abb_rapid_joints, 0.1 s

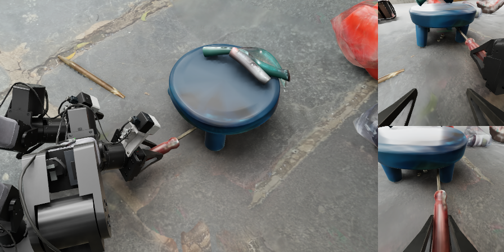R joints 55 110 59 -15 56 59, 327 62 53, 80 -29 -52, -32 -95 4, 26. L joints 31 81 16 21 51 37, 289 198 48, 78 -43 -46, -48 -88 0, 92. Camera 13 -320 856, 43 38 -82, 66 -75 0
T_ROB_R: MoveAbsJ [55.2,110.0,59.1,-14.6,56.2,59.2], vmax, fine, tool0;
T_ROB_R: g_MoveTo 26.1;
T_ROB_L: MoveAbsJ [31.2,81.2,15.9,20.7,50.7,37.4], vmax, fine, tool0;
T_ROB_L: g_MoveTo 92.0;

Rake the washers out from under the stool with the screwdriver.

T_ROB_R: MoveAbsJ [52.7,107.4,54.8,-4.9,49.5,52.2], vmax, fine, tool0;
T_ROB_R: g_MoveTo 0.0;
